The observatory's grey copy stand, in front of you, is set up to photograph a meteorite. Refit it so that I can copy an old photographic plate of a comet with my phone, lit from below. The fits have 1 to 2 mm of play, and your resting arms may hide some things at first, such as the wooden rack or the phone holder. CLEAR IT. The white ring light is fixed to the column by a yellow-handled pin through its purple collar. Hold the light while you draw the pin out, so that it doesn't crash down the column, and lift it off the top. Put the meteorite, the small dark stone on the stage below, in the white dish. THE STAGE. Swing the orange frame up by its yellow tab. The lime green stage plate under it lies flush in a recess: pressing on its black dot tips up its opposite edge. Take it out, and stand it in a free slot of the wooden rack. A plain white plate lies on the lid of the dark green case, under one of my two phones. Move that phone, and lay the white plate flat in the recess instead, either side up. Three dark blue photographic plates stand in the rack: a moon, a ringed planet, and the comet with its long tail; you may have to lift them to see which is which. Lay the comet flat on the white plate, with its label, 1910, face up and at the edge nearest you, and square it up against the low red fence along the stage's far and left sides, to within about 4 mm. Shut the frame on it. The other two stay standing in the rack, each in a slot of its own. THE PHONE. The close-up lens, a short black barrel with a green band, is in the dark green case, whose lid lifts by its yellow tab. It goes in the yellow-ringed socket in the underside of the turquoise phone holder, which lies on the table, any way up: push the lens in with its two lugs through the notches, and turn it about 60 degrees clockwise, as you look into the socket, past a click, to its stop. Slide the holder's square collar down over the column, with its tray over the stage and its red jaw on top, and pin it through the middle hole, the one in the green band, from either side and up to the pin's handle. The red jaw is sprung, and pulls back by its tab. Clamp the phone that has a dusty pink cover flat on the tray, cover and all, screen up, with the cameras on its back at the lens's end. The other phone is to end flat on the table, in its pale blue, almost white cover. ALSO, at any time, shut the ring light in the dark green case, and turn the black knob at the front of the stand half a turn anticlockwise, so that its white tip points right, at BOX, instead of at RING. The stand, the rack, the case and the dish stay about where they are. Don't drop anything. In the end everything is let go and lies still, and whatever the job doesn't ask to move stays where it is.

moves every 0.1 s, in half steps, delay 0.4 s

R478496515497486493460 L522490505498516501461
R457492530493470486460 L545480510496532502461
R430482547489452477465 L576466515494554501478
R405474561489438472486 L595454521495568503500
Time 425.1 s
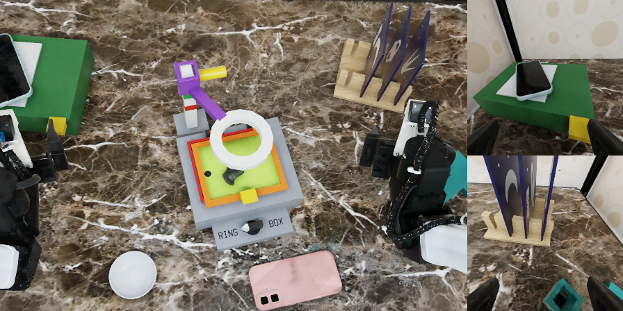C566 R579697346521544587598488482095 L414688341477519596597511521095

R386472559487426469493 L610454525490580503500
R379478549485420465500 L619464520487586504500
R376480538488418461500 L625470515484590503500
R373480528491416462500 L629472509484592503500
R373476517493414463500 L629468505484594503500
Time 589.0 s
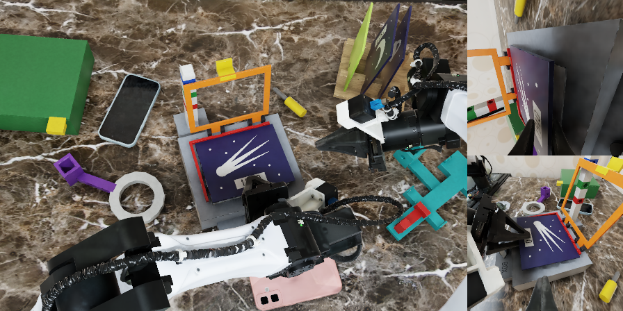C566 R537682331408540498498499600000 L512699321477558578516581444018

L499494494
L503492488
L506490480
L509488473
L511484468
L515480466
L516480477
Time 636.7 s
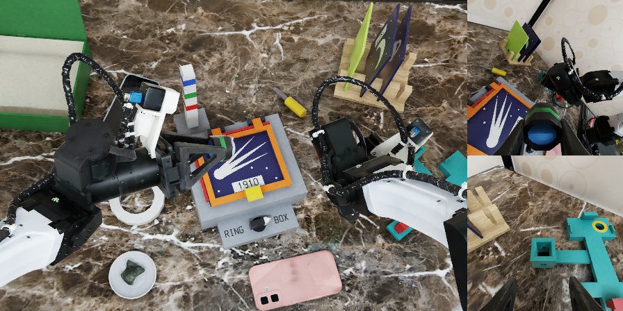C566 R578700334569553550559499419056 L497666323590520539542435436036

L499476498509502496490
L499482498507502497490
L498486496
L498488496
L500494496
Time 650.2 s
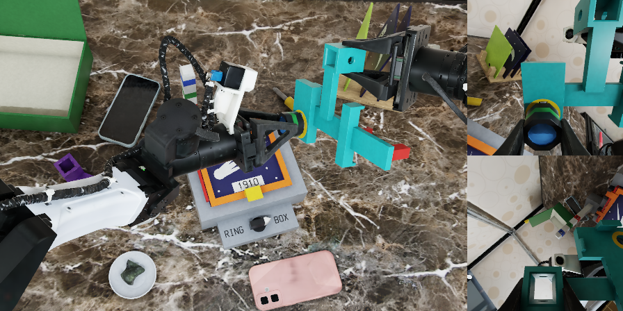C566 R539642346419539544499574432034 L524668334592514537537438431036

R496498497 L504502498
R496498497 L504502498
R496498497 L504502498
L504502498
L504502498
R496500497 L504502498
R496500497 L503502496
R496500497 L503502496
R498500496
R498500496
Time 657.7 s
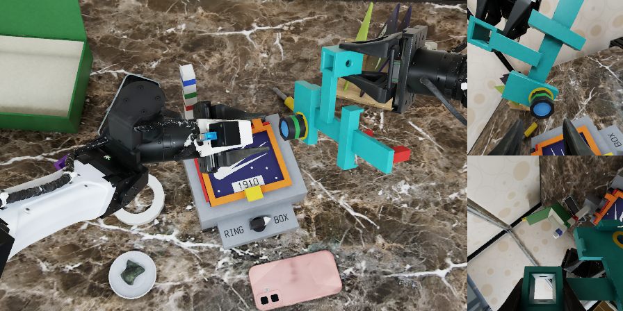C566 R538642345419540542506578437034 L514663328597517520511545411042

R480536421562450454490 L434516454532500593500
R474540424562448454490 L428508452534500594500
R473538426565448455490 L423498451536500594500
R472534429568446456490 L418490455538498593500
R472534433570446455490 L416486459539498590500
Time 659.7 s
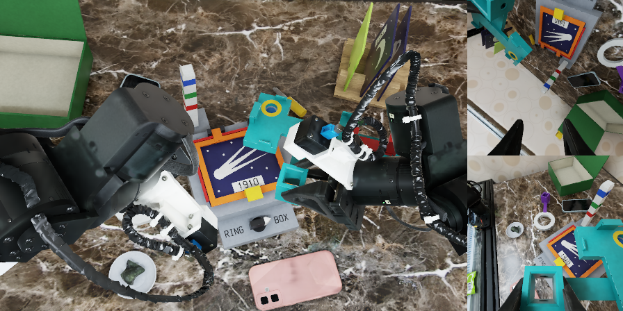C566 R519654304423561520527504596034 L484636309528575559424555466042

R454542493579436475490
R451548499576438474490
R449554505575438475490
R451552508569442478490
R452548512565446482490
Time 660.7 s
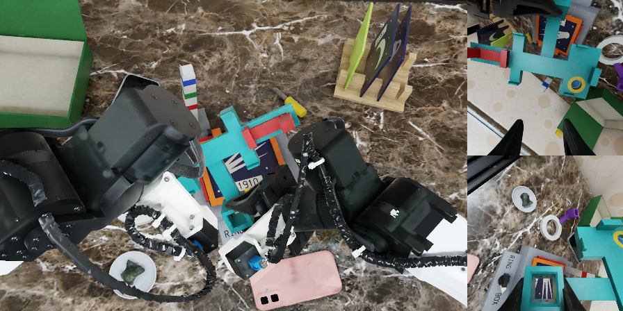C566 R502668297429570513451439562034 L484636310525576560423553465042

R489514505521488497490
R493508503513492500490
R496510502511496499490
R496510500509496500490
R496510500506498499490
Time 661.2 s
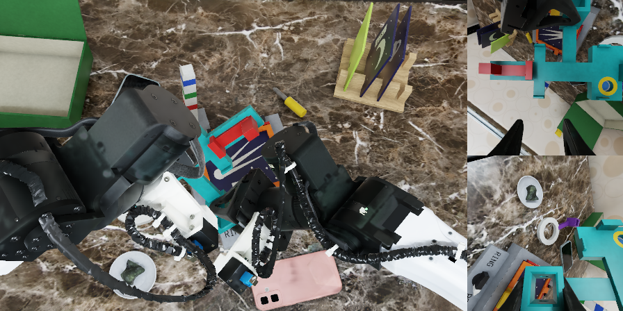C566 R497673298431571513438432539034 L484636310525576560423553465042

R497510499
R497506499
hold
hold
hold
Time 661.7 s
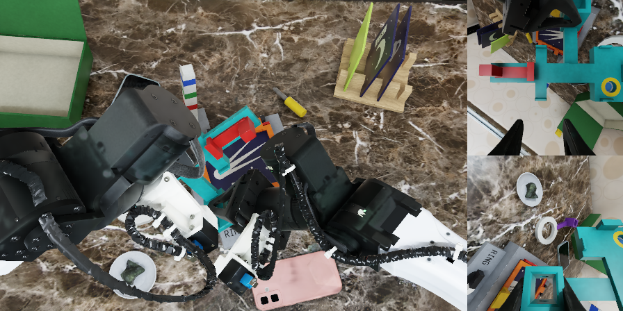C566 R496673299431571515437431535034 L484636310525576560423553465042

hold
hold
hold
L505512511
L511524519
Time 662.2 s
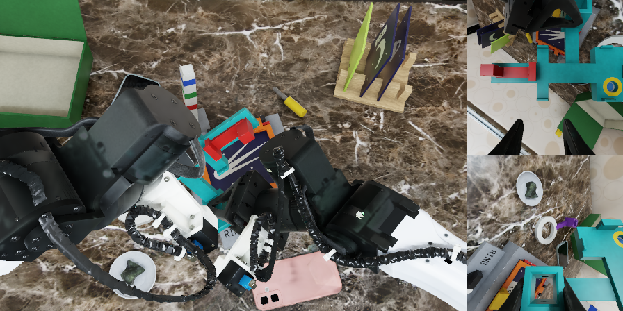C566 R496673299431570516437430533034 L484636310525576560423553465042

L517542532
L519558540498500505500
L518560542
L519556540
L515544531
L514534524
L510524515
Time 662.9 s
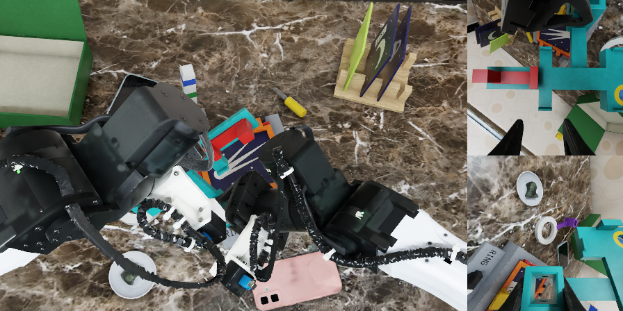C566 R496674299431570516437430533034 L486640314525576561424554464042

L504520509
L500518504
L497520504
L496520502495502504500
L496520500495502504500
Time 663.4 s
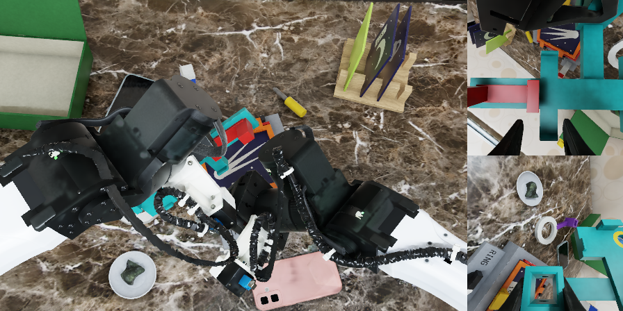C566 R496674299431570516437430533034 L489646318525575561424554465042

L497518499495502504460
L499512498497502504460
L503504501500502500478
L504502500500502500482
L504500500500502500482
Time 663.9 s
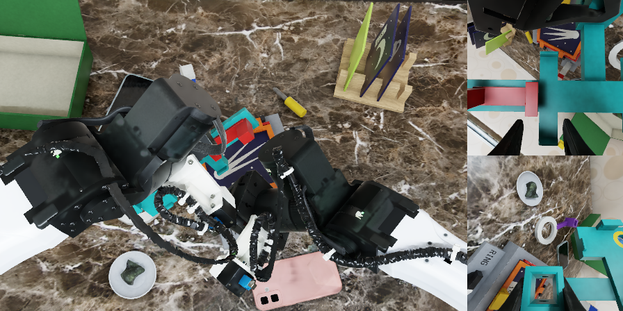C566 R496674299431570516437430534034 L489647319525576561423554465032

L504500500502500499482
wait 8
R499498498503498501516
R500498500503498501516
R499498498501498502515
R504502500 L500488500
R504502500 L500486500
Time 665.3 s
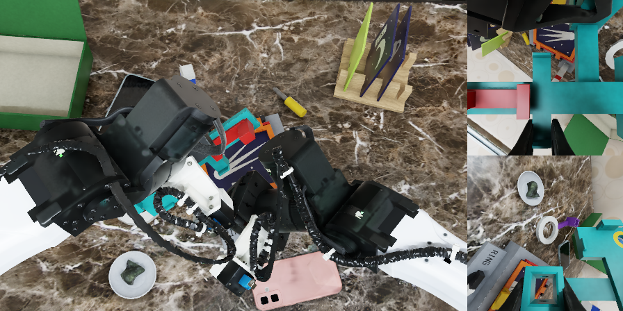C566 R496674299431571516436431535034 L488648319525577559423553464018

R504502500 L500486500
R504502500 L500486500
R512496497 L500486500
R520488495 L500488500
R528478493 L500488500
R536472492 L500488500
R539470493 L500488500
R537472493 L499490498
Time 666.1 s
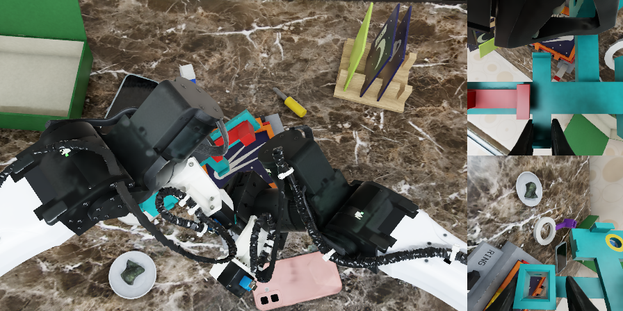C566 R496673298430570515436429531049 L488650319524577559422551464018

R529484495499500494500 L499494498
R521496497498500492500 L498498496
R516508497496500491500
R518522496494502487500
R518526496493502486500 L498496501
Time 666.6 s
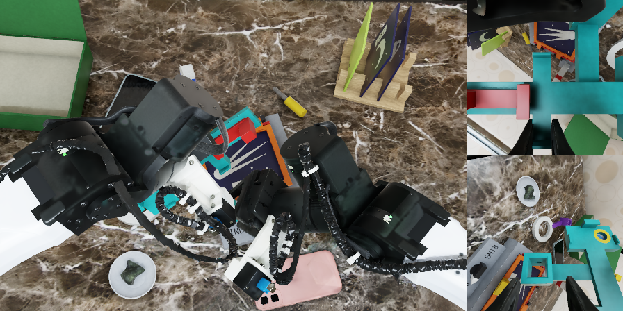C566 R500667297428568516439428532049 L489649319524576560423552465018

R519526498493504486500 L498496501
R517524498494504487500
R513520500496504491500
R508514503497504493500
R504510503
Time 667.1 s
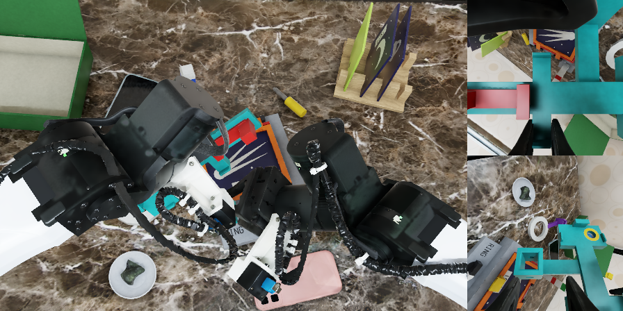C566 R500664297427566515439426530049 L489649319524577560422552465018

R502508504
R499504503
hold
hold
hold
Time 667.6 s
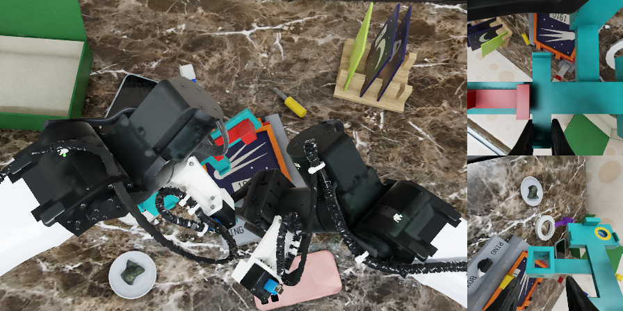C566 R502667296430570515436430532049 L489649319524576560422552465018

hold
R523496502497506504500
R547492502493514503500
R580490501487522506500 L498500501497486490490
R600494492481526507500 L498500501496472482490
R600508496473530509500 L496500502494454470490
R590522503467532509500 L494500505495440462490
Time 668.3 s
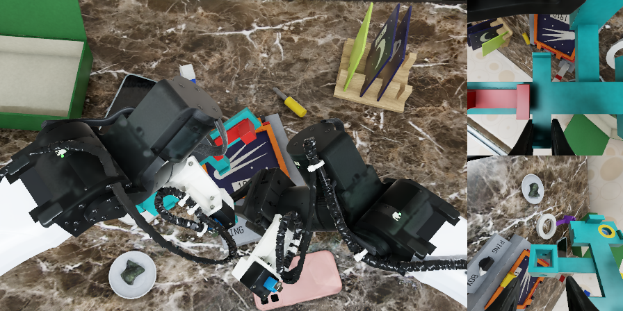C566 R504667298431571517437430534049 L488648319524576560423553465018

R574536511463534511500 L492502506494430456490
R563540516464534513500 L490504507493422454490
R557536521467534514500 L488506508493418452490
R555534527468536516500 L489508510493416452490
R552538530465538515500 L490508511493416452490
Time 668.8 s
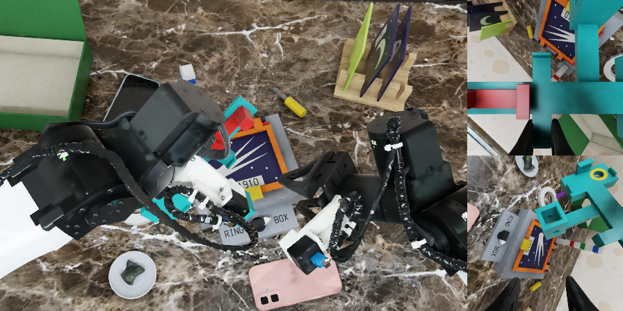C566 R523664305433569529451431553049 L488648319522575562440561448018

R552540530466538517500 L494508514494414452490
R551538531468538516500 L494504516496414451490
R550534536470538517500 L494502516495412449490
R550530538471540518500 L493500517496412451490
R551528542471540518500 L492500515498412450490
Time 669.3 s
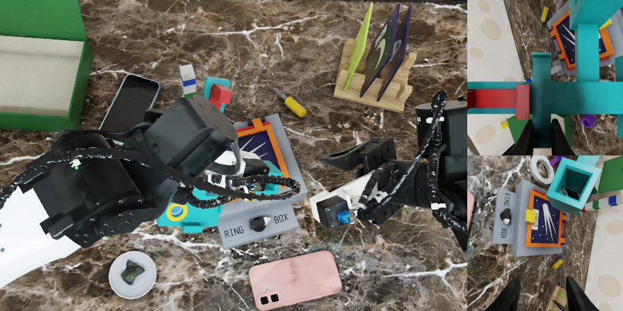C566 R537669314438570535474439575049 L486648318512574566487568427018

R543524548474542519500 L491502513499412452490
R535520554476544518500 L490504511497412453490
R501532575474552519493 L491502513498412454490
R477546595469562519493 L489504514498412454490
R457558609467570518495 L486506513499412456490
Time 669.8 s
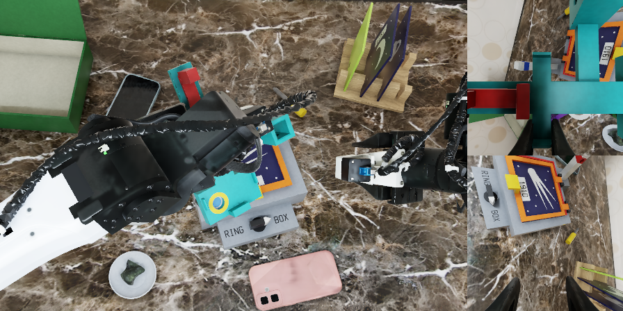C566 R551677323445574539502455589049 L485648319501576565542559431018

R448560614467572518500 L485508510497412457490
R454548611473572518500 L485508510495414458490
R460542606477570516500 L484510512496416460490
R466534590480562514500 L484512512496422464490
R468530577484554512500 L483514510496428469490
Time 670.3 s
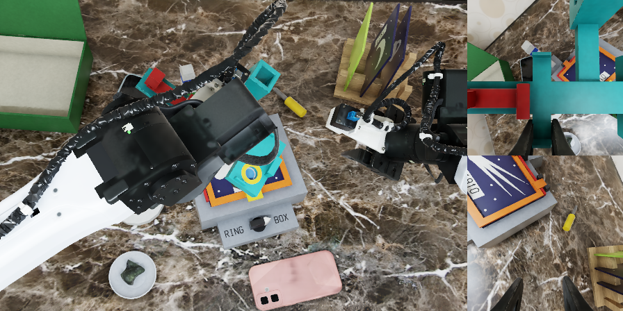C566 R549688337451578539535477591043 L485648319493580560584537460018

R473526560486544511500 L485514510497436475490
R476522547488536508500 L485512510497444479490
R484512528492524506500 L487512511498454486490
R489506514497514504500 L486512513498462492490
R492502506499506503500 L488512512500474500490
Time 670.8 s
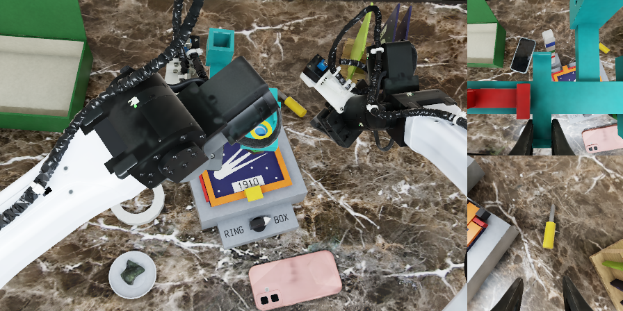C566 R542698355461582542567494574043 L484648320491585551600510502018

R491500504 L488514512501484506490
R491500504 L488514512501490511490
R490500503 L487512515502494513490
R492502502 L487512515502496514490
R494502501 L488510517502496514490
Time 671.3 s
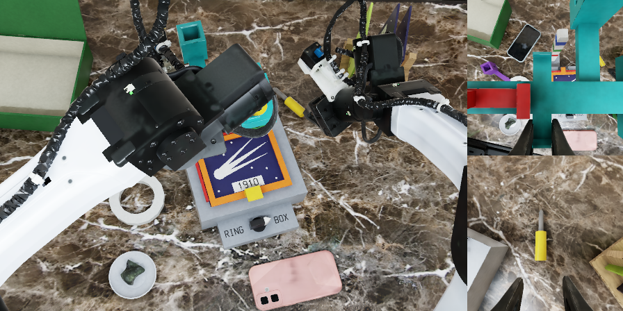C566 R540700359464583542576500565043 L484647319492588547597495526018

R496502502 L485508516504496513490
L486504513506498513490
L485496510506498508490
L487496506505498506490
L493498503
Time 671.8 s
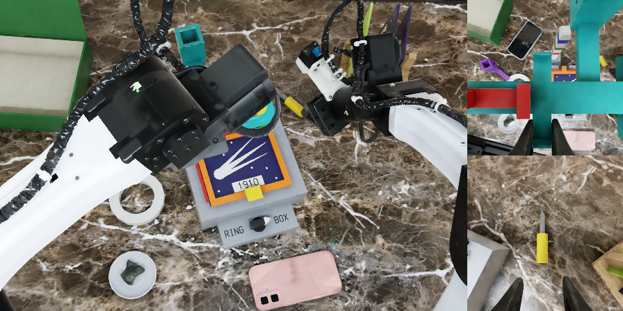C566 R539700360464583543576500565043 L484649319490589545596496528018

L496498500
hold
hold
hold
hold
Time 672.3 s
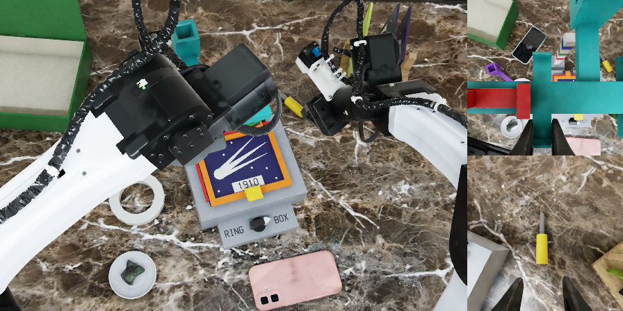C566 R539700360464583543576500565043 L482649321486587547596500529018

R494512505
R486526511
R478542519503500501500
R476550523
R479544526
R482538527504500503500
R486524527
R489516523505502502500
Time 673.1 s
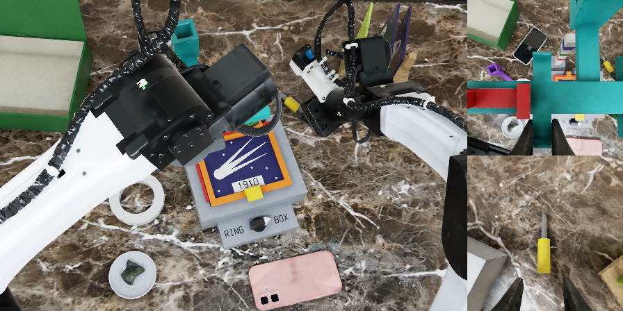C566 R537705361463583542575500566043 L482649321485587547596500529018

R492506515
R495502509
R498498505
R502498504
hold
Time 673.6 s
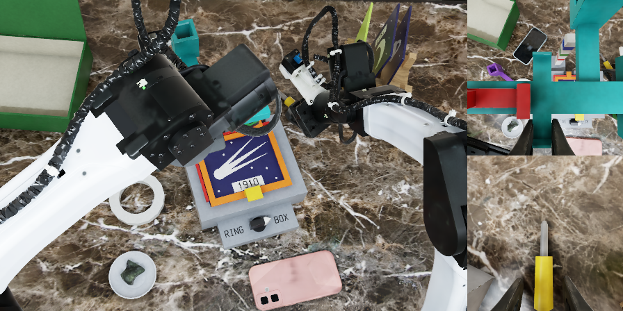C566 R534713365463583543575500566043 L482649321485587547596500529018

hold
R503502501500500500460
R502502499500500500460
R502502499500500500479
R502502499500500500484
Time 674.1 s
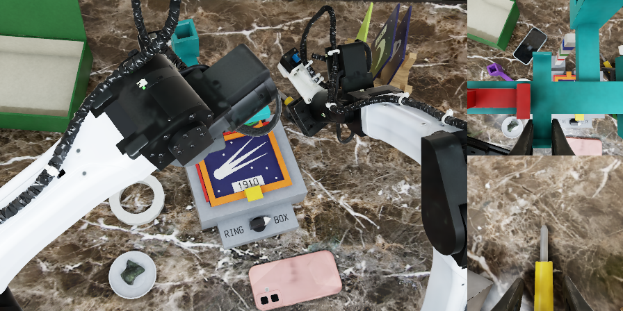C566 R533712366463582544576499565043 L482649321485587547596500529018

R502502499500500500484
R502502499500500500484
hold
hold
hold
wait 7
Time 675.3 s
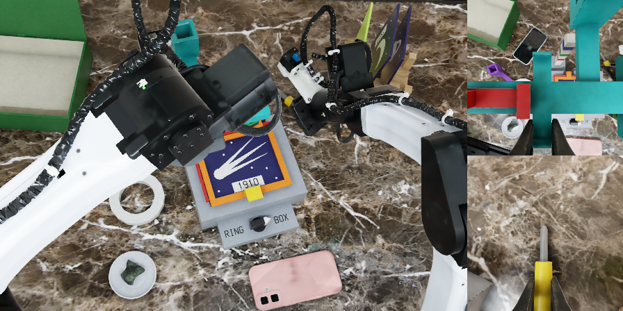C566 R533712366463582544576499565016 L482649321485587547596500529018

hold
R501484497 L503508496496500500490
R499466498 L504516494491500500490
R496438497501494502490 L505526496491500500490
R496412495502490504490 L505536496491500500490
R480378490507468514490 L504544498494500501490
R462346485515448526490 L506542499
R451330481519432535490 L508522503499500494490
R446332471521422539490 L509502505503500492490
R441342460518418538490 L506490504505500491490
R442352448516416539490 L502490504505500491490
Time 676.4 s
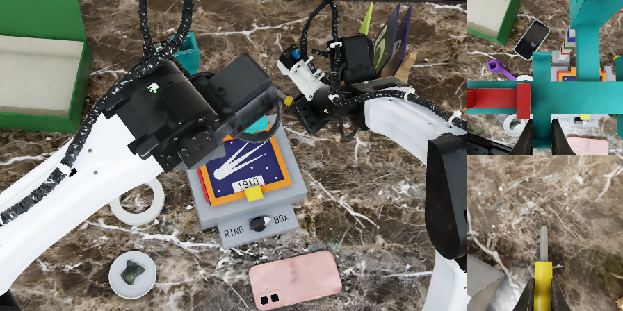C566 R532707365459582539571502570016 L482655320483589543596505529018

R445368446513422536490 L500490500504500494490
R453394443507428532490 L498490501504500494490
R461426443498436528490 L498492501
R468436442494444525490 L500496500
R476444445495454522490
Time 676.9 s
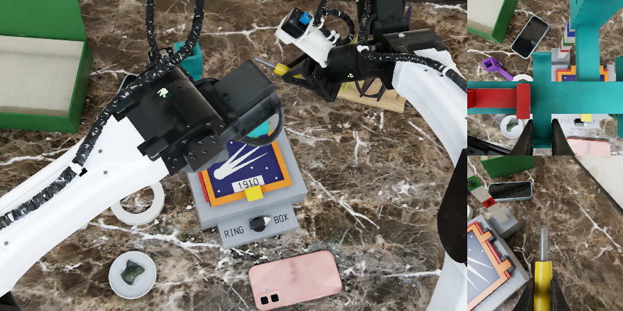C566 R524678365429566526535501594016 L483658320484589542596504529018

R481446447494462520490
R488458452493474517490
R493470461491484513490
R495480467489490510490
R497482475490494507490
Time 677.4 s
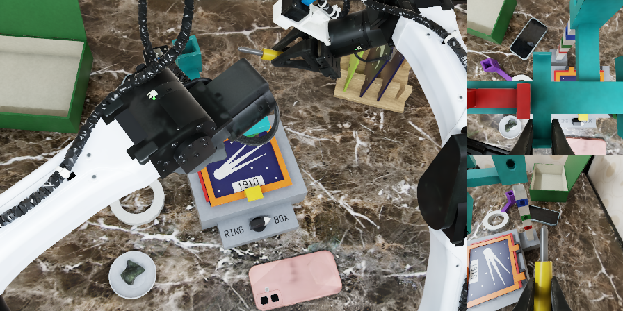C566 R517665362416555504502496600016 L483656320486589544596501529018

R496482482493496508490
R497482484495496507490
R497484488495496507490
R498486492
R499494494
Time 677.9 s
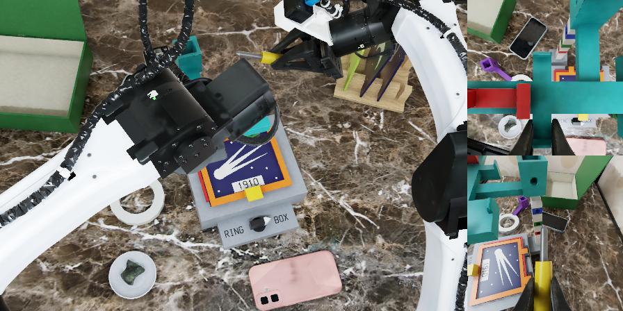C566 R517663359415552497494497600016 L483656320486589544596501529018

R501502497
R502504499
R503504501
R501504502
R501504502
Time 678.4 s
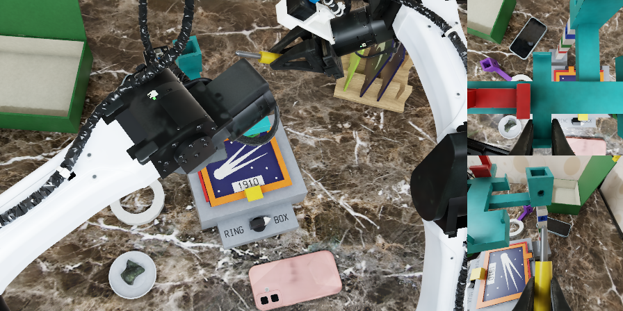C566 R516660357413549494492499600016 L483656320486589544596501529018

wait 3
L498504501
L497506504
L497510504
L495508504501498497490
L499504503
L499496503
L503490501
